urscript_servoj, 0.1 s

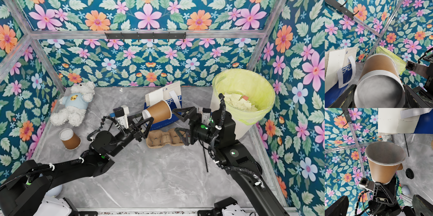R joints 19 53 53 -15 -31 87, 278 -117 323, 60 76 -25, -23 -13 -96, 91. L joints -42 84 38 60 5 -32, 317 -3 292, 66 -72 21, -71 -50 50, 66. Camera -113 -57 895, 62 -1 -78, -1 -100 0
servoj([0.3397, 0.9296, 0.9325, -0.2641, -0.5433, 1.5202]) # right
rq_move(0) # right
servoj([-0.7358, 1.4671, 0.6602, 1.0388, 0.0951, -0.5646]) # left
rq_move(70) # left

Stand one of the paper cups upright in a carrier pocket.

servoj([0.3658, 0.9586, 0.9321, -0.2103, -0.5160, 1.5356]) # right
servoj([-0.7179, 1.4810, 0.6274, 1.1790, 0.1306, -0.5981]) # left
rq_move(78) # left
